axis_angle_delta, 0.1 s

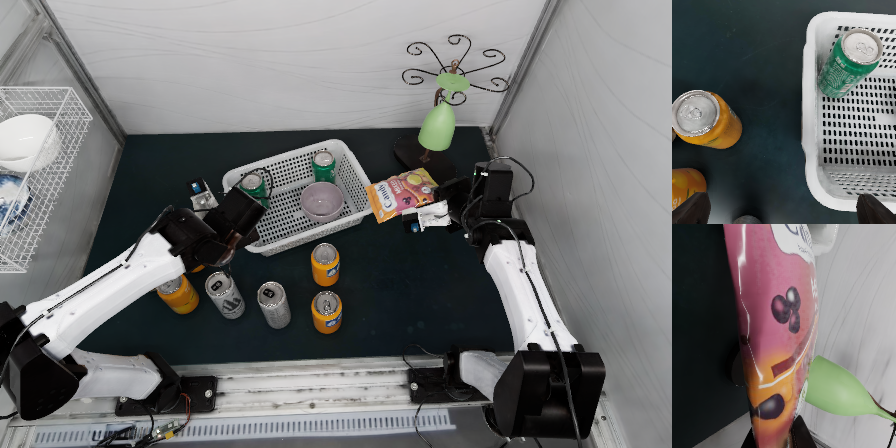R 349 -279 218, 79 24 -57, 50 28 82, 10. L 279 179 204, 63 22 -74, 38 -92 6, 85. Camera -151 -40 892, 54 -2 -84, -4 -100 0

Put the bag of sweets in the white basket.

right position: 1.2 2.5 0.3; rotation: -0.56 0.76 0.32 2.3; gripper: 0.0
left position: -1.6 1.4 -0.1; rotation: 0.69 0.72 -0.13 4.7; gripper: 8.6
